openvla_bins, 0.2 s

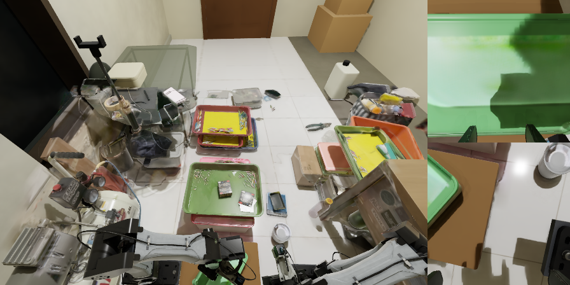R 214 455 603, -7 37 93, 99 -10 12, 92. L 5 456 679, 7 70 71, -56 62 -55, 43. Camera 1041, -3 -65 -76

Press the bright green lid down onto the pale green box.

128 128 128 128 128 128 254 116 110 120 121 136 121 234
